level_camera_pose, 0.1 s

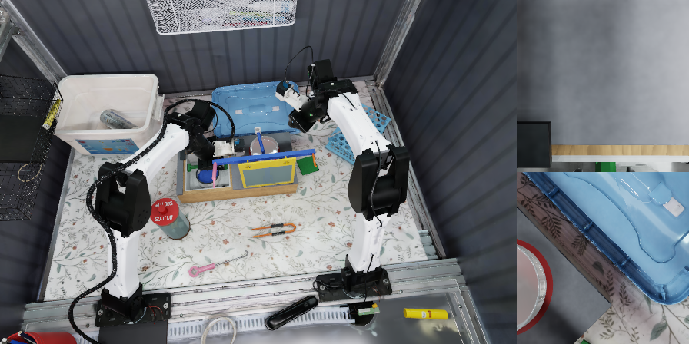R 93 765 573, -39 87 32, 63 0 78, 25. L -140 860 477, 34 94 3, 10 0 -100, 23. Camera 923, -2 89 46, 100 2 0
R523691393461587532563500578025 L465715369534594503510500400023

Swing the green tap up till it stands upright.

R523691393461587531563500578024 L465715369534594503510500400018
